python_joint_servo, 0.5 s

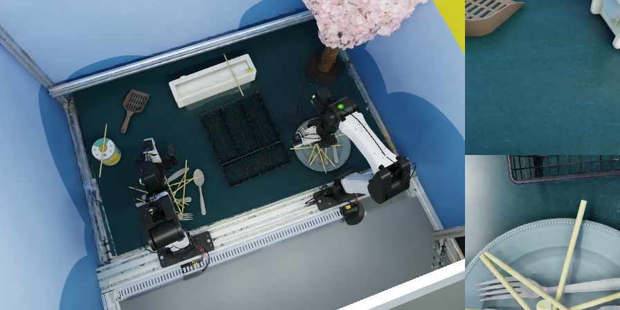R joints 8 72 63 -79 -11 -80, 189 -244 146, -1 19 -98, 100 -2 -1, 3. L joints 5 90 20 47 16 0, 380 291 72, 90 -20 -39, -18 -98 9, 93. Camera -124 168 1364, 28 -10 -95, -33 -94 0
right.servo_j([0.147, 1.259, 1.092, -1.383, -0.193, -1.404])
right.gripper.move(0.003)
left.servo_j([0.089, 1.574, 0.350, 0.815, 0.277, 0.008])
left.gripper.move(0.093)

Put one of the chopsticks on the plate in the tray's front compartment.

right.servo_j([0.604, 1.419, 1.179, -1.262, -0.108, -0.972])
right.gripper.move(0.000)
